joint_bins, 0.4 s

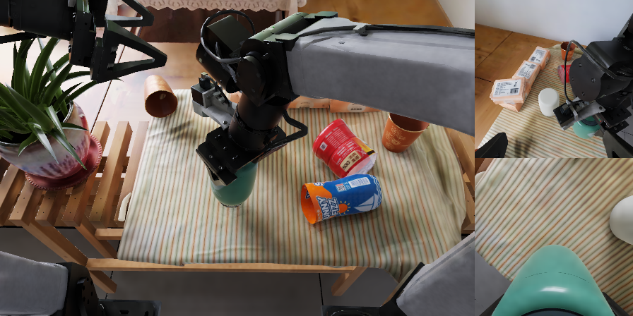R joints 44 90 70 -55 -5 1, 226 13 119, 10 24 -96, 69 -72 -11, 79. L joints 6 79 85 -73 60 64, 286 118 314, 28 -83 -48, -95 -33 1, 91. Camera -82 -7 562, 59 3 -81, 3 -100 -2

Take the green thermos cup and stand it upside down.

130 129 125 131 131 130 201 128 128 128 128 128 128 254
